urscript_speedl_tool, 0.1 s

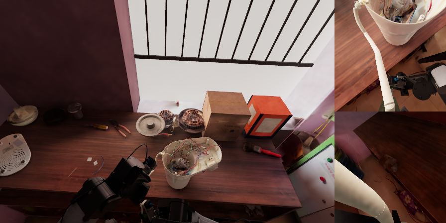R -108 996 195, -80 44 40, 56 36 74, 6. L -71 640 228, 35 84 42, 76 0 -65, 5. Camera 907, 2 72 69, 100 -3 0

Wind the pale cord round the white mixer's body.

speedl(in_tool([0.037, -0.016, -0.090, 0.14, -0.16, -0.32]), a=5) # right
rq_move(255) # right
speedl(in_tool([-0.025, -0.040, 0.043, 0.13, 0.03, -0.12]), a=5) # left
rq_move(255) # left
